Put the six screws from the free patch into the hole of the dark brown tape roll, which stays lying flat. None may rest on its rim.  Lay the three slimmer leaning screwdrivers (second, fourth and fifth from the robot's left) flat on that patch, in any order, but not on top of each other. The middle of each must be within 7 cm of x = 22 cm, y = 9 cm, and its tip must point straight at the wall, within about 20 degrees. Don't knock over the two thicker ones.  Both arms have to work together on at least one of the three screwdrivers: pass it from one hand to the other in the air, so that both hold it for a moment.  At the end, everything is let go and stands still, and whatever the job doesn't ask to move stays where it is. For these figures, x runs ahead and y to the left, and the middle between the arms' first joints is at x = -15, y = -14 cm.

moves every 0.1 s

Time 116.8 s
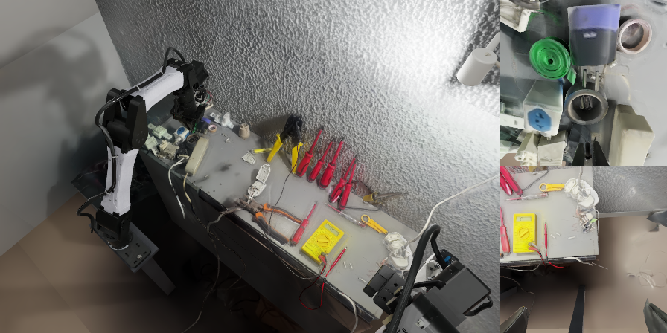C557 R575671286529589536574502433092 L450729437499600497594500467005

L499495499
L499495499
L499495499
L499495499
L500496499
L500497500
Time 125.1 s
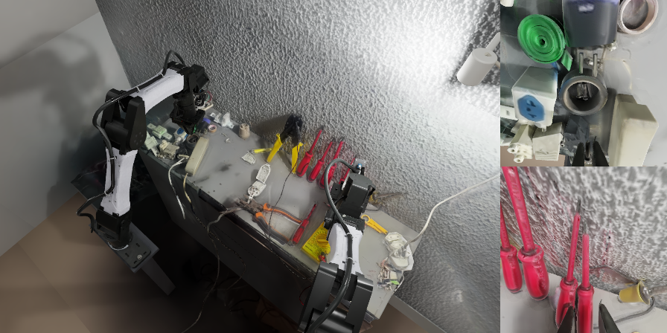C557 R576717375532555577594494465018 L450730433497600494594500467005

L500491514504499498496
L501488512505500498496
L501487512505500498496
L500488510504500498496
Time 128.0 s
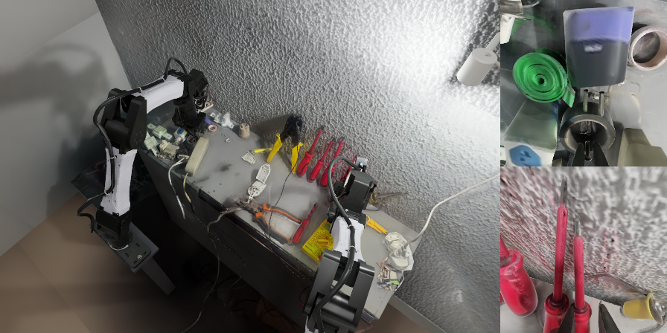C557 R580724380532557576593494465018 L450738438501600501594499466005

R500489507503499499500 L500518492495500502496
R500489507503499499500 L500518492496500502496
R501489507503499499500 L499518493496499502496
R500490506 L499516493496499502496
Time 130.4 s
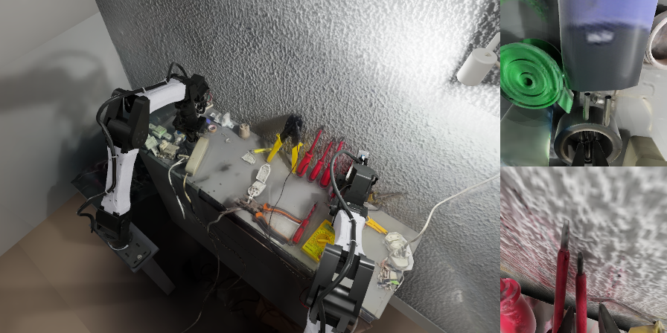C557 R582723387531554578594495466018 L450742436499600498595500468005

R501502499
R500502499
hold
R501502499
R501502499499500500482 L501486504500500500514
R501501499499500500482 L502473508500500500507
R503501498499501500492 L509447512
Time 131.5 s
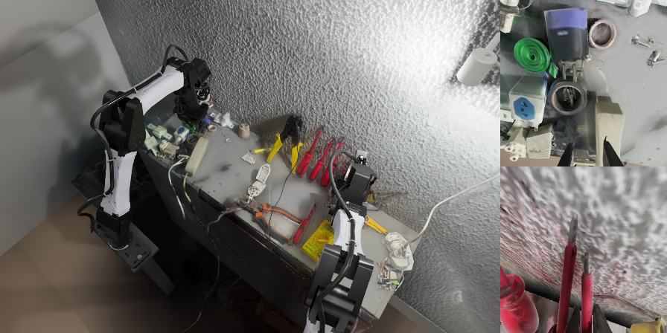C557 R581724385531557576594494466009 L457723431507600501592493462021

R484446470502499503492 L545465425506517471500
R467442457506496507492 L544467422506518468519
R452444448509494512492 L542472420505519467519
R438456444509492518492 L540477418503519467509
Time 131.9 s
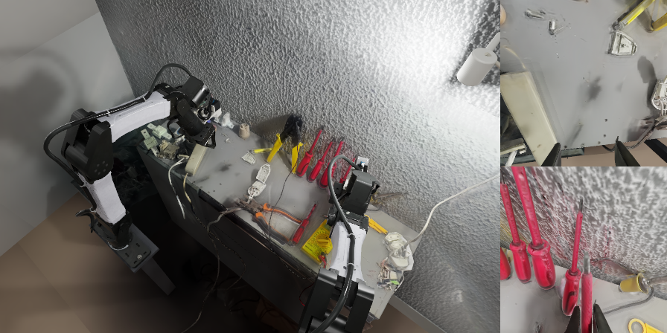C557 R573712370527560576594500467009 L471716408538592507577472443039

R430467446508490521492 L539478416502520468500
R419477471507488525492 L537479418501519469500
R408482495508487528492 L534479421501518470500
R404489521507486529492 L525482437499513477500
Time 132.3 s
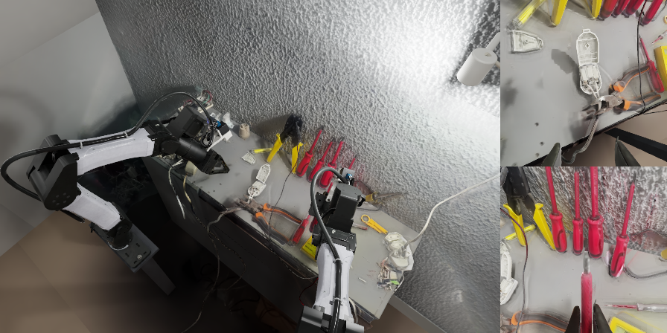C557 R551707362508560580595521476009 L483712383567574503551456426039

R409495532505488529492 L516486452497510483500
R416495542505489528492 L508489474497505490500
R419494548505490528492 L503491486497502495500
R421491547505491527492 L501490494498501496500
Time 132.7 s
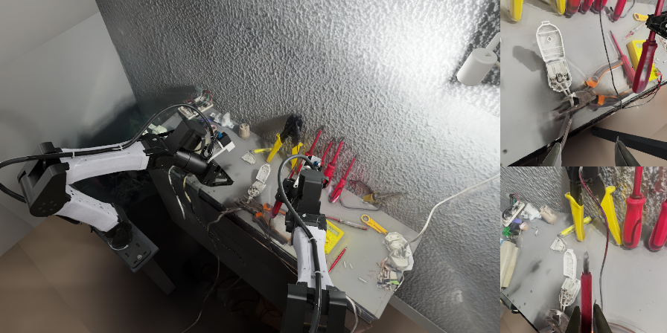C557 R526710376485557581589543486009 L486712375573569498544451425039

R422489545505491527492 L501490496499501496500
R437487534504492522492 L501490496499502496500
R451488524503493518492 L501489496500502496500
R470485512503495513492 L501491497500502497500
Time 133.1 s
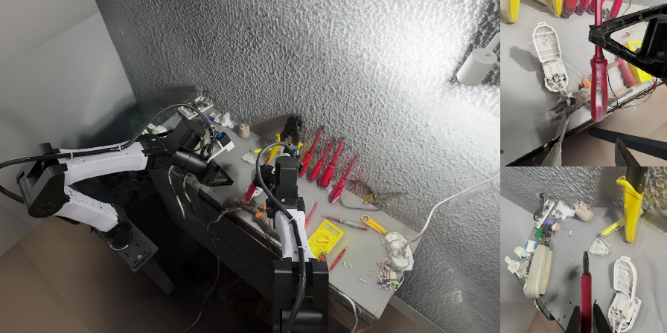C557 R510712387471552580580559490009 L486710374574567497542450424039

R480483506504496509492 L500494498
R485483502504496506492 L500497499
R486483502504496505492 L500498500
R486484501504496504492
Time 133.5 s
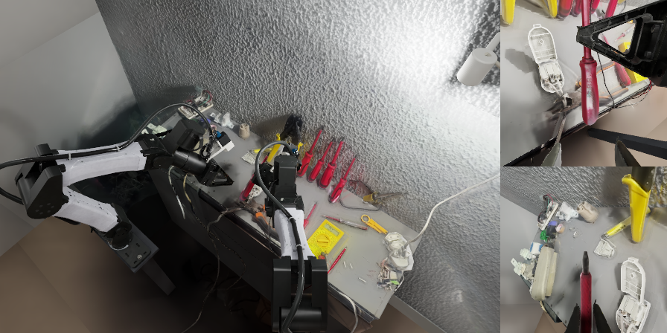C557 R508712388470551581578561490009 L486709374575566496541449424039

R486484501504496504492
R488487501503496503492
R492489500502497502492
R496491500
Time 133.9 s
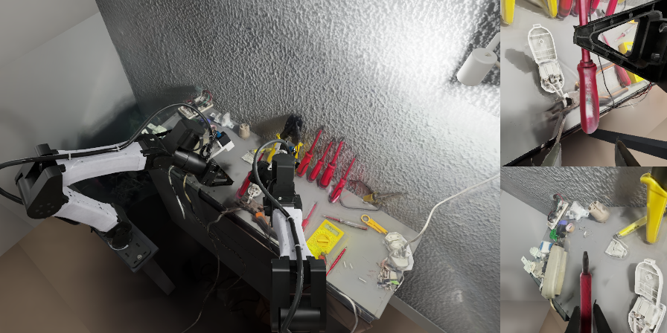C557 R505709388466548580577564494009 L487709374575566496541449424039

R499495500
R500496500
R500496500
R500496500
R501496500
R501496500
R501496500 L501498501
R501497500 L501498501
R501497499 L501498501
R501497499 L501498501
R501498499 L501499501
R501498499
R501498499
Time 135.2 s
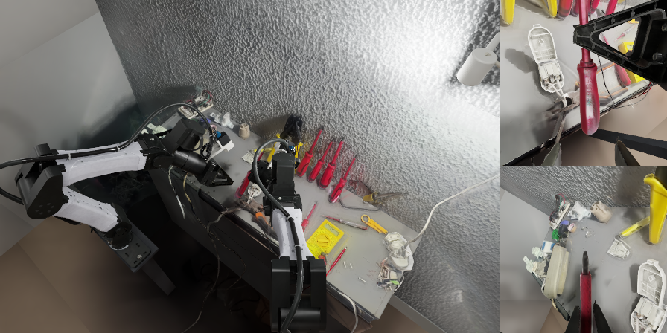C557 R505708388465548581576564495009 L486709374575566496541449424039

hold
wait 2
R501502500
R501502500
R500502500 L507505501499498500500
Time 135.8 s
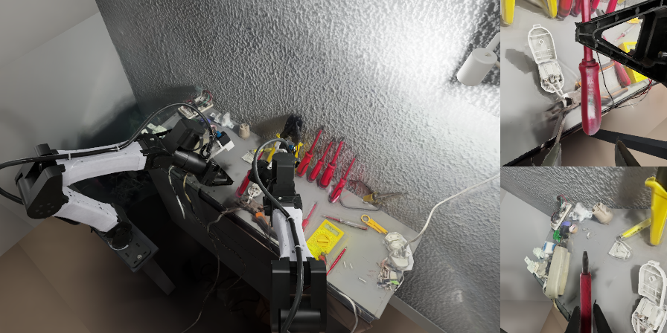C557 R505708388465547581576564495009 L487709374575566496541449424039

R500502500 L515511500497497500500
R501502500 L524519498494496501500
R500502500 L527527496491495503500
R500502500 L523525496492495504500
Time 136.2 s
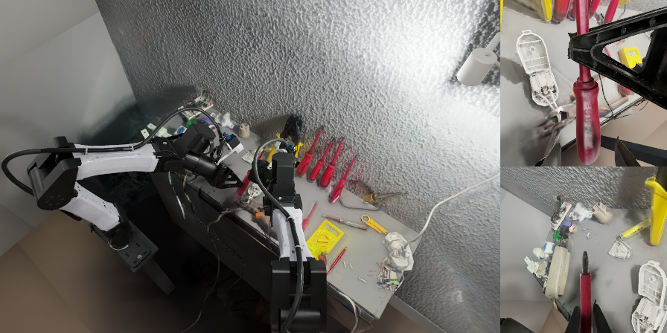C557 R505708388465547581576564495009 L494714374576565495542447426039

L519520498493494503500
L512511499495495502500
L506507500496496501500
L502505499497498501500
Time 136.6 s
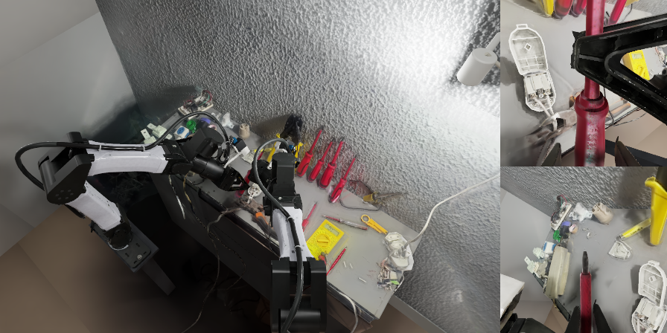C557 R505708388465547581576564495009 L498717373575566496545445430039

L502504499
L501504499
L501504499
L501504498
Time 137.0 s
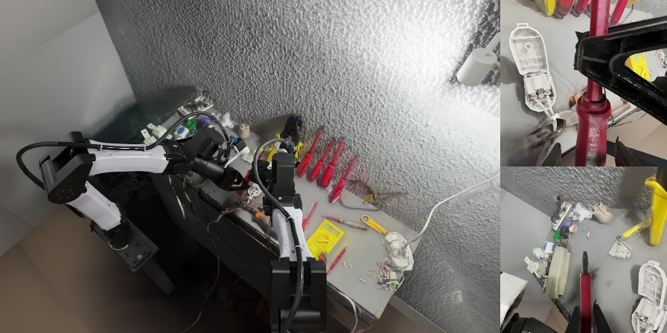C557 R505708388465547581576564495009 L498717374574567496546444431039

L501503498
L501501499
L500501499
hold
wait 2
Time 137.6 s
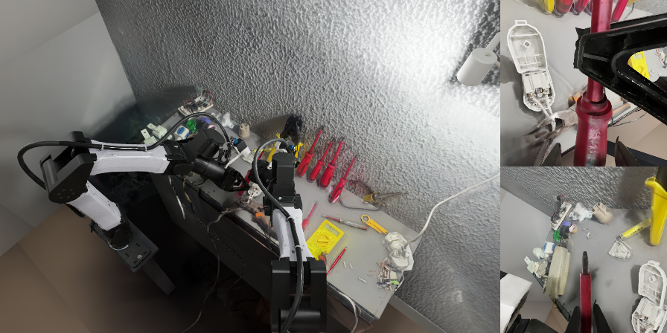C557 R505708388465547581576564495009 L498718373574567495546444431039

L500500500500500500471
L499500500500500500471
L500500500500500500485
L499501500500500500488
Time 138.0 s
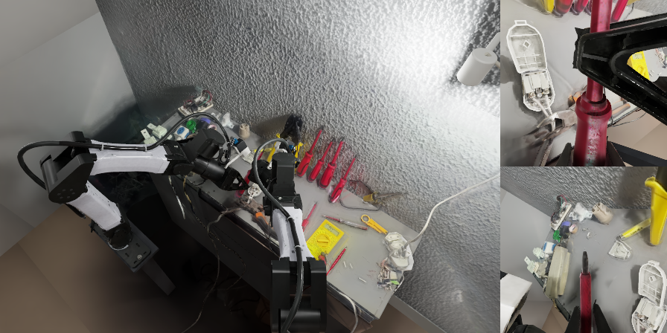C557 R505708388465547581576564495009 L498717373574567495546444431023

L499501500500500500488
L499501500500500500488
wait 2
R500501500500500500519
R500501500500500500519
R505495489500500500514
R510489478 L499502500
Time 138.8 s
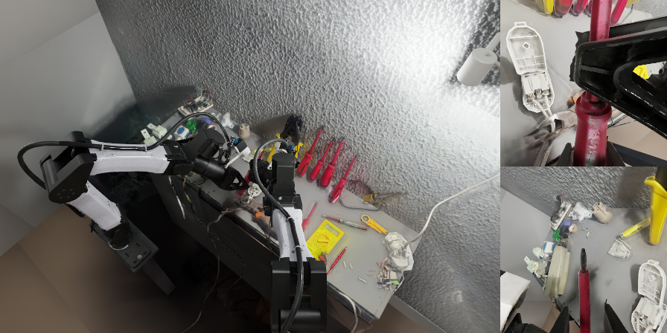C557 R505708387465548580576564495026 L498717373575566495545444431023

R526482460499504496500 L490504506500499508490
R539473449500506492500 L481507513500498515490
R560477451500513484500 L470507527501497524490
R573488457499518476500 L465503542505496529490
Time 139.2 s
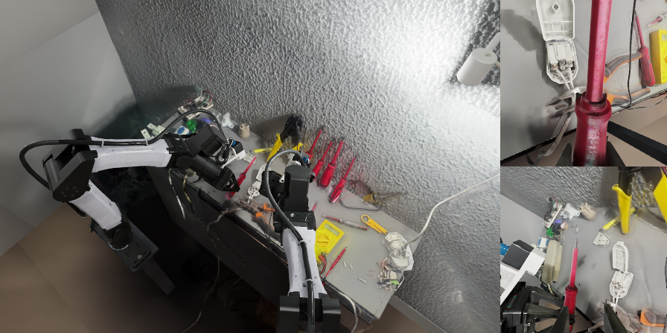C557 R516700372475552582580558488026 L489722375557582492560452436023

R579502461496522471500 L459504549506497533490
R583509461494524468500 L457506551507498536490
R586511468493526466500 L458510550507499537490
R588510474493528464500 L458512548508499537490
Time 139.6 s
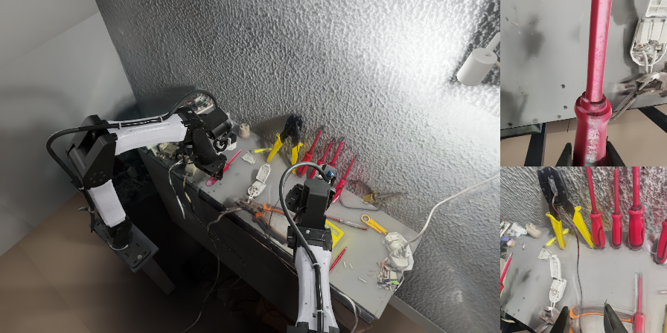C557 R540700362511557581588533466026 L475726387518598492577481439023

R582518499492525468500 L467523540507500527490
R577524520492522473500 L475532532507500517490
R567531540492518478500 L482535520505501509490
R557530548493515481500 L487536510503501506490
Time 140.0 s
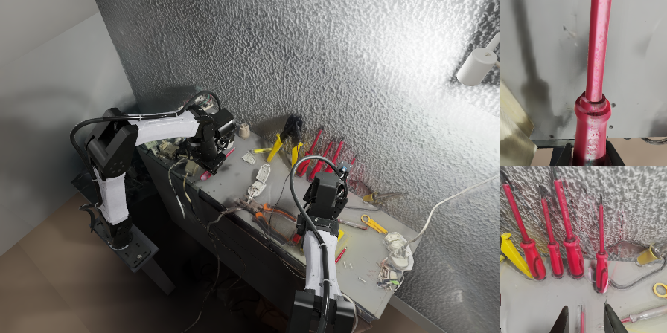C557 R560708370540556573585508447026 L470735396503600498579497439023

R543518539496512485500 L488531502500501505490
R534509528498509488500 L489525500499501505490
R524502513499507492500 L491520501499501504490
R517500506500505495500 L492518501499501503490
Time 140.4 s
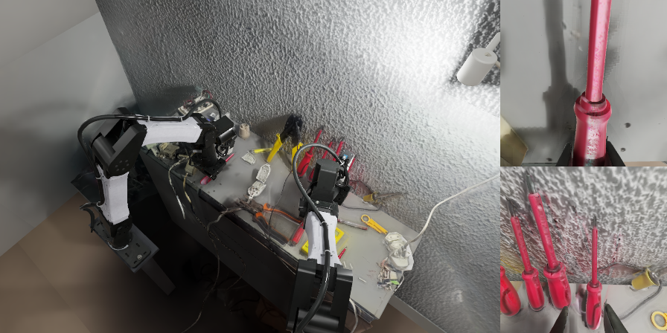C557 R567711379551553568581498441026 L469742396502600499579498438023

R513501501499503497500 L492514501499500503490
R511503501499503498500 L491509500499500503490
R511503501499502498500 L492506501499500503490
R511504501499502498500 L492505501
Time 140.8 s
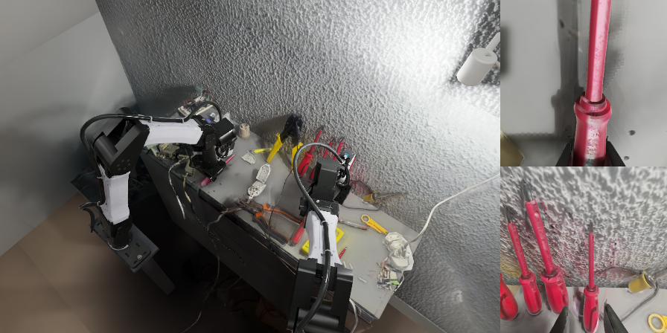C557 R569711379552552568580497440026 L469744395501600498579498438023

R509505500 L493505501
R505503501 L493505501
R502500501 L493504501
R500498501 L495502500
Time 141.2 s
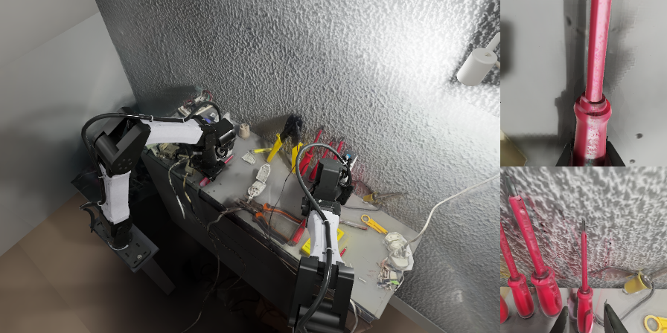C557 R571712379553552567580496440026 L467745396500600498579499438023

L497501500
L498501499
L498501499
L498501499
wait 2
R505505507 L499500500500500500514
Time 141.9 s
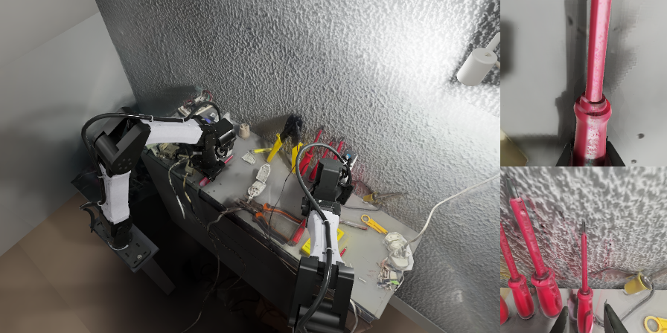C557 R571712379554552567580496440026 L467745396500600498578499438024

R510510513 L499500500500500500510
R515517520 L499486500500500500506
R518522521 L501471500
R515520521 L506460504
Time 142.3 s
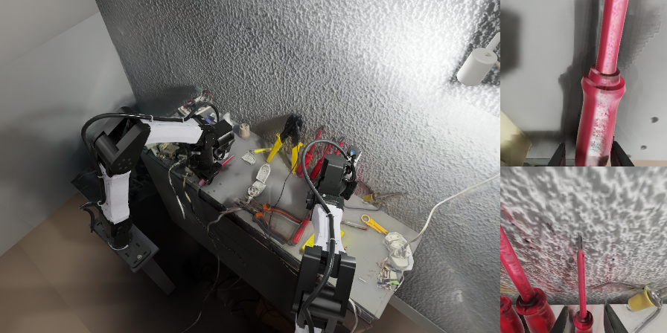C557 R576717385555551566578495438026 L464744393493600493578501438033

R512516519 L513453510505500494500
R505509513 L514461511506500493500
R500506507 L513472510506500493500
R497503503 L511482507504500494500
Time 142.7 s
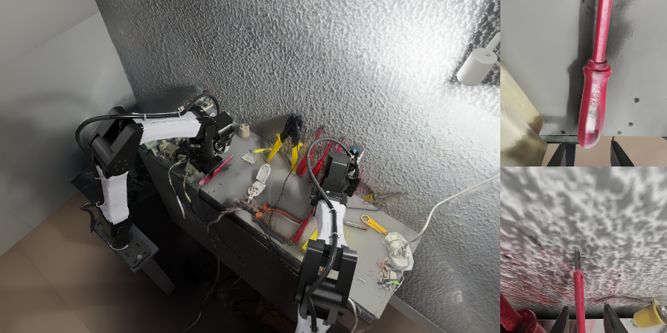C557 R579719389555551566578495438026 L465737395494600495578501438033

R497503502 L510484506504500494500
R497504502 L510484506504500494500
R497504502 L510484505504500494500
R497504501 L509485505503500495500
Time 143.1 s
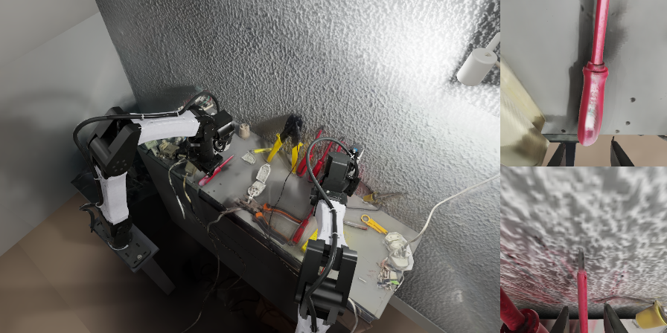C557 R579719389554551567579496439026 L466735396497600497578501438033

R498503501 L507490503502500496500
R499502500 L504496500
L501499498
hold
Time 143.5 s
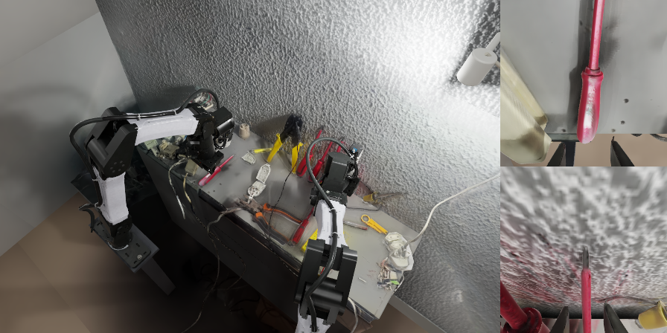C557 R578719390553551567580496440026 L467733397499600499578500438033

hold
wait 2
R500501499500500500474 L502487496
R500501499500500500474 L504473494499500499500
R500501499500500500492 L517464486502503482507
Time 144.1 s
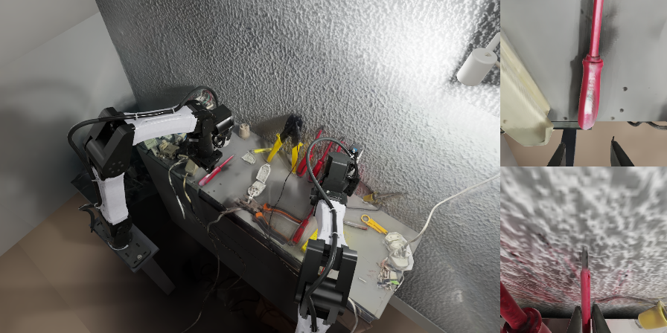C557 R578719389553551567580496440007 L466728395499600498578499438034

R500501499500500500494 L530463477504507466507
R497490496500500500493 L534467462502510458505
R495479492500501500493 L534475450498513459500
R487464484500500501494 L533482446496515461500
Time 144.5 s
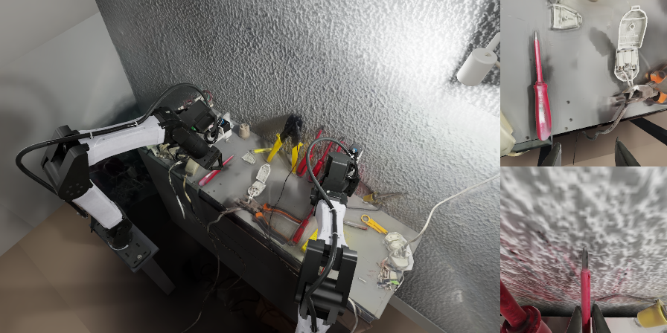C557 R578720388553554566580495440007 L478714388546588508565472430039

R480450476501498502493 L531484445495515462500
R466445462505494506493 L523490454494512471500
R452446452508490512493 L516496462492509480500
R440458446508487517493 L508504475492506491500
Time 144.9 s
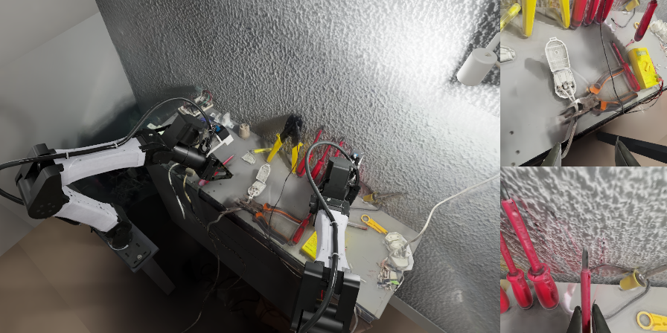C557 R570709375546558568583500444007 L486707377574567502544454423039

R433468447507485519493 L503508484493503497500
R422481466506481523493 L501509490495502500500
R414488484506479527494 L501508492496501500500
R412496511505478528494 L501509493497501500500
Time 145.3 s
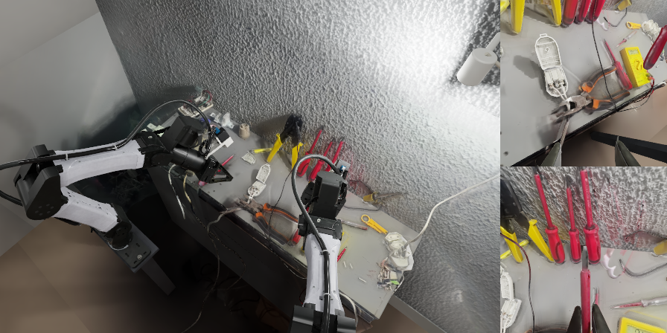C557 R549703365521561576589520460007 L486707375575566499542451424039

R413504525504478529494 L501508494497501501500
R417505537503479528494 L500507495
R419506543503480528494 L501505497
R422501544504481527494 L500505498
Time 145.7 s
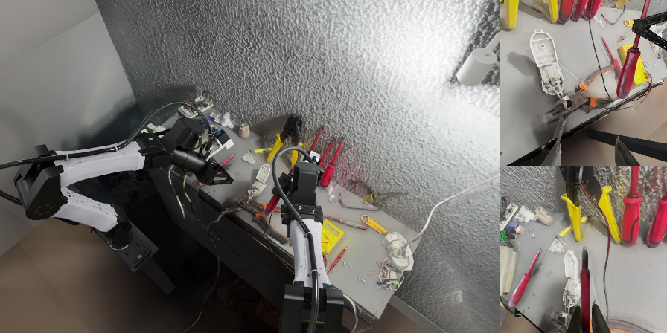C557 R525709377488562578587544479007 L487708374576565497541449424039

R425497541504482526494 L500505499
R440493531504485521494 L500504500
R453492521503488517494 L500503501
R470489511502493512494
